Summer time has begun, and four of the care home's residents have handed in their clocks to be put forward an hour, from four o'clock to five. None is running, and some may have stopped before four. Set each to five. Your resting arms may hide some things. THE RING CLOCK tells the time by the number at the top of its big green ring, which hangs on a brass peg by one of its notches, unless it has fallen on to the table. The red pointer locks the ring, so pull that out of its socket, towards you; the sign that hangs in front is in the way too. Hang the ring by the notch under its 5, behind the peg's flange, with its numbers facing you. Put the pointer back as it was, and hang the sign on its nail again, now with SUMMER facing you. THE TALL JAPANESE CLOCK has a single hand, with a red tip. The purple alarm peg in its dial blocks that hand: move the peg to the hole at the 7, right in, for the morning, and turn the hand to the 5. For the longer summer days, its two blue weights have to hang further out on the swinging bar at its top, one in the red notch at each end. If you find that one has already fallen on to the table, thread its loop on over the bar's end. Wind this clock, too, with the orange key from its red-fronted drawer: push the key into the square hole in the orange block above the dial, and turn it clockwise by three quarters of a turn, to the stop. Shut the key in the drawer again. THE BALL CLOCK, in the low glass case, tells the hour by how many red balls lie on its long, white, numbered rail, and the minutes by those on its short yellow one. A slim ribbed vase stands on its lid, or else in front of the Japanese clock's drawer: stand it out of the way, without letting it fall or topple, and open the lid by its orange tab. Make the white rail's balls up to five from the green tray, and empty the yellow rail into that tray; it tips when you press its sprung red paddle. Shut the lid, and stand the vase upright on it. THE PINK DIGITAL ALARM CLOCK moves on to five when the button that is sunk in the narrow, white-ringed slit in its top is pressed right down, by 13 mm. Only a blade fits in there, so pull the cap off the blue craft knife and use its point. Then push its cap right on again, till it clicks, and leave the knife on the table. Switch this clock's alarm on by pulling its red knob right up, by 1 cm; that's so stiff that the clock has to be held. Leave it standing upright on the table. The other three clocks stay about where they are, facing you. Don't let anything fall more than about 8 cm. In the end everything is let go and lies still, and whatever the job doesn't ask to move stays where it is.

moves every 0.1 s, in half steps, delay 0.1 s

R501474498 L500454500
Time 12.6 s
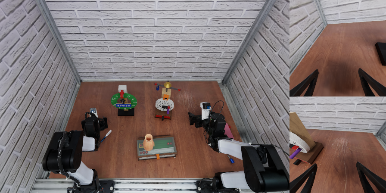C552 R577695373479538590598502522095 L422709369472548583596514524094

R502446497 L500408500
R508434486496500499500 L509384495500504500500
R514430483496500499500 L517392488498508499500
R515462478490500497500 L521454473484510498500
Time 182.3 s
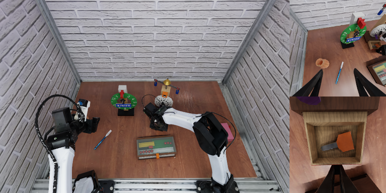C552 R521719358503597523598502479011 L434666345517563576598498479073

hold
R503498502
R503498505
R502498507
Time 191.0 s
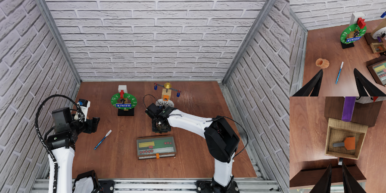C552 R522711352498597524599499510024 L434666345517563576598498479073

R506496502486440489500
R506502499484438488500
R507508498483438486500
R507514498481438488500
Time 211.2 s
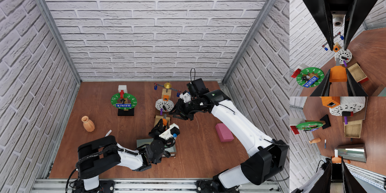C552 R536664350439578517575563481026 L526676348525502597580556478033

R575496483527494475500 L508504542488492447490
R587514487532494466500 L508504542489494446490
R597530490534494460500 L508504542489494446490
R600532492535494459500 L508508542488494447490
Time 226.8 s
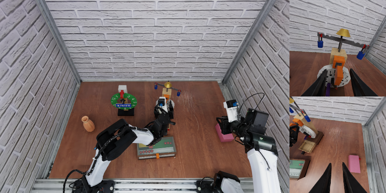C552 R593667345483564575598500522026 L530678380518502598590459484054

L501498498471500340500
L501498498470500341500
L501498498470500341500
L501498498478500386500
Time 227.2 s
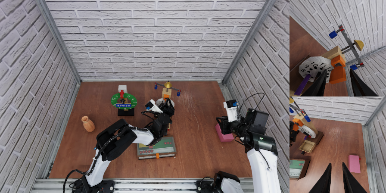C552 R593667345483564575598500522026 L530678380519501598535406495054

L501498498487500429500
L501498498494500465500
L501498498497500485500
L501498498499500494500
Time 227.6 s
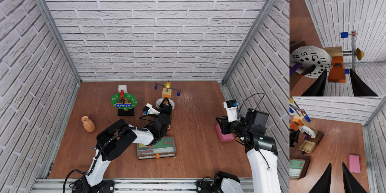C552 R593667345483564575598500522026 L530678380519501598506400500054

hold
hold
L498500499499500502495
L498500499500500503495
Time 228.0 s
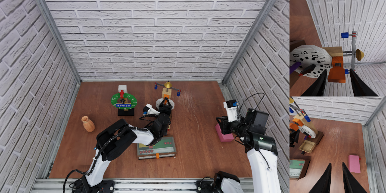C552 R593667345483564575598500522026 L530678380519501598504400500052

L498500499500500503495
L498500499500500503495
L500500500500500503495
L500498500500500503495
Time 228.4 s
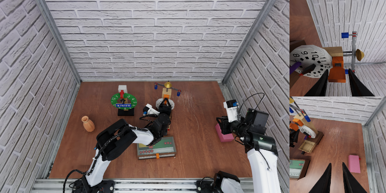C552 R593667345483564575598500522026 L530679380519501598504400500045

L500498500500500503495
L500498500500500500495
L500498500500500500495
L500498500500500500495
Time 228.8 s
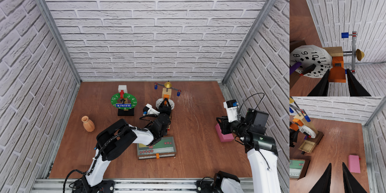C552 R593667345483564575598500522026 L530679380519501598505400500038

L500498500500500500495
L500498500500500500495
L500498500500500500495
L500498500500500500495
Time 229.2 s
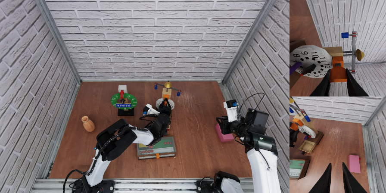C552 R593667345483564575598500522026 L530679380519501598505400500034

L500498500500500500495
L500498500506500531508
L500498500512500563500
L500500500516500589500
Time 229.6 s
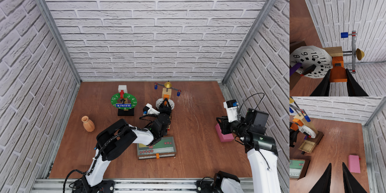C552 R593667345483564575598500522026 L530679380519501598515401498034

L500500500519500602500
L500500500520500607500
L500500500520500610500
L500500500521500613500
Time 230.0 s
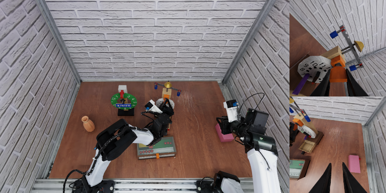C552 R593667345483564575598500522026 L530678380519501598559420490034

L500500500522500614500
L500500500521500616500
L500500500521500616500
L500502500521500616500
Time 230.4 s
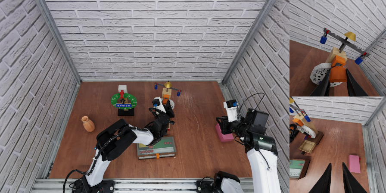C552 R593667345483564575598500522026 L530678380519501598592463483034

L500502500521500616500
L498502499519500614500
L498502499519498614500
L498502499519498614500
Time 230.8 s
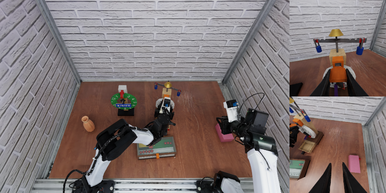C552 R593667345483564575598500522026 L531678380519502598597518481034

L500502500521500616500
L499502502521500616500
L497502500521498613500
L500502500521500613500
